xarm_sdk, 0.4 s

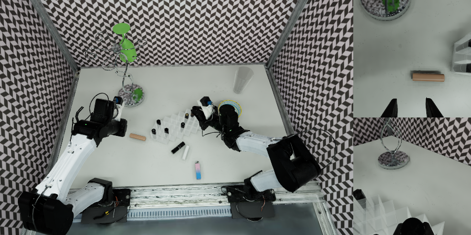R 337 -83 148, 69 67 -28, 70 -71 1, 19. L 266 234 162, 53 -14 -84, -25 -97 0, 30. Camera -155 16 933, 50 -2 -86, -3 -100 0
right.set_servo_cartesian([336.7, -83.4, 148.5, 177.6, -73.6, 46.8])
right.set_gripper_position(174)
left.set_servo_cartesian([266.2, 234.0, 162.4, 180.0, -33.4, -14.3])
left.set_gripper_position(278)

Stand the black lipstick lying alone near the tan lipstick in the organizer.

right.set_servo_cartesian([342.1, -81.2, 134.9, 177.6, -72.9, 46.9])
right.set_gripper_position(65)
left.set_servo_cartesian([266.3, 233.9, 162.6, 179.9, -33.4, -14.4])
left.set_gripper_position(275)
